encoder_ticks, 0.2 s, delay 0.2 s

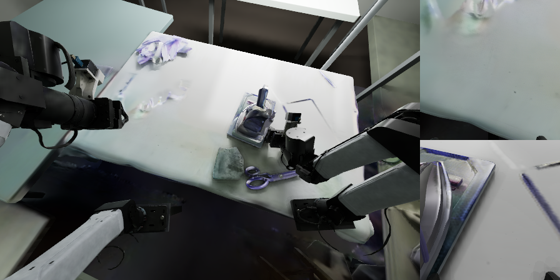R joints 28 105 10 60 30 18, 313 -236 13, 87 -10 -49, -11 -99 1, 78. L joints 6 67 67 -67 2 5, 258 329 214, 41 0 -91, 1 -100 0, 70. Camera 38 78 562, 39 -3 -92, -4 -100 2
2372,3237,2166,2728,2389,2251,78,2113,2805,2811,1290,2074,2102,70

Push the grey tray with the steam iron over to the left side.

2422,3240,2192,2737,2352,2271,80,2113,2805,2811,1290,2074,2102,70
